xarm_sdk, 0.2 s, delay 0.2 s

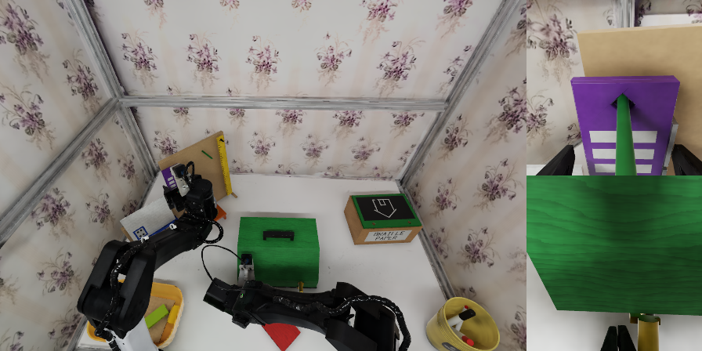R 233 82 41, 55 3 -83, 5 -100 0, 0. L 487 328 244, 70 71 -7, 71 -70 -3, 76. Camera -55 17 851, 69 4 -72, 5 -100 -1
right.set_servo_cartesian([232.8, 81.7, 40.5, -179.9, -33.6, 2.7])
right.set_gripper_position(0)
left.set_servo_cartesian([487.5, 328.3, 243.9, -159.3, -85.7, 24.5])
left.set_gripper_position(704)

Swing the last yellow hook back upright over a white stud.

right.set_servo_cartesian([233.6, 74.0, 46.3, -180.3, -33.0, 2.9])
left.set_servo_cartesian([488.3, 327.4, 245.9, -152.8, -86.0, 17.7])
left.set_gripper_position(702)
